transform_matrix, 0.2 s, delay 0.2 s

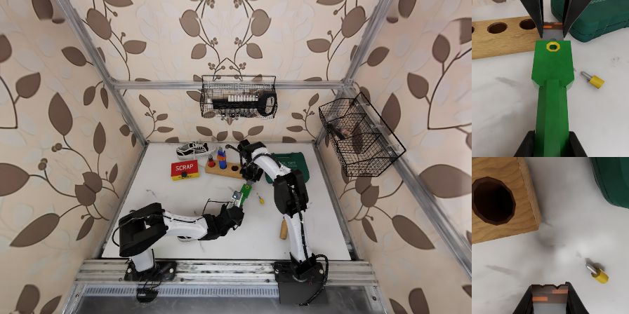R 396 -120 88, 4 0 -100, -42 -91 -1, 29. L 257 -56 82, 76 -36 -55, -42 -91 1, 28. Camera -123 -57 912, 63 1 -77, 1 -100 -1
right matrix: 0.908 -0.416 0.038 0.396 -0.416 -0.909 -0.003 -0.120 0.036 -0.013 -0.999 0.088; gripper: 0.029
left matrix: 0.499 -0.424 0.755 0.257 -0.228 -0.906 -0.358 -0.056 0.836 0.007 -0.549 0.082; gripper: 0.028

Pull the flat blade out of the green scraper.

right matrix: 0.912 -0.408 0.053 0.425 -0.408 -0.913 -0.016 -0.132 0.055 -0.007 -0.998 0.090; gripper: 0.000
left matrix: 0.502 -0.427 0.752 0.257 -0.233 -0.904 -0.357 -0.054 0.833 0.004 -0.554 0.082; gripper: 0.000
